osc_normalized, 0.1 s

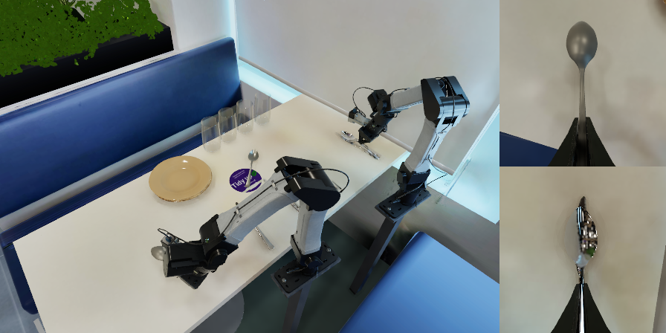R 296 -332 38, 32 1 -95, 13 -99 3, 7. L 153 531 75, 45 17 -88, 42 -91 4, 12. Camera -283 630 901, 59 -40 -71, -56 -83 0

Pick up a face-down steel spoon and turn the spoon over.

[0.000, 0.000, 0.000, 0.000, 0.000, 0.000, 1.00, 0.085, -0.032, 0.002, -0.030, -0.057, 0.007, 1.00]
